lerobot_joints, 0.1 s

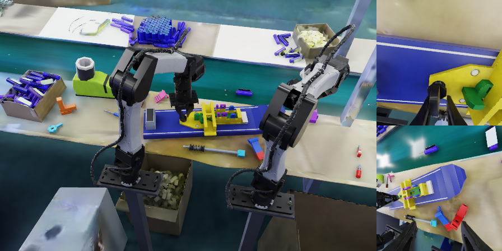R joints -29 81 72 -71 -35 -19, 281 -268 189, 41 43 -81, -2 -88 -48, 64. L joints -25 100 70 -60 1 -46, 276 89 60, -2 -1 -100, 37 -93 0, 23. Camera -579 -89 970, 66 12 -74, 19 -98 0
{"right_j1.pos": -29.2, "right_j2.pos": 81.3, "right_j3.pos": 72.2, "right_j4.pos": -70.7, "right_j5.pos": -34.8, "right_j6.pos": -18.9, "right_grip.pos": 68, "left_j1.pos": -24.7, "left_j2.pos": 100.0, "left_j3.pos": 69.6, "left_j4.pos": -60.0, "left_j5.pos": 1.1, "left_j6.pos": -46.2, "left_grip.pos": 25}

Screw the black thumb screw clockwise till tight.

{"right_j1.pos": -29.2, "right_j2.pos": 81.3, "right_j3.pos": 72.2, "right_j4.pos": -70.7, "right_j5.pos": -34.8, "right_j6.pos": -18.9, "right_grip.pos": 68, "left_j1.pos": -25.0, "left_j2.pos": 99.6, "left_j3.pos": 68.9, "left_j4.pos": -59.0, "left_j5.pos": -0.2, "left_j6.pos": -46.7, "left_grip.pos": 25}
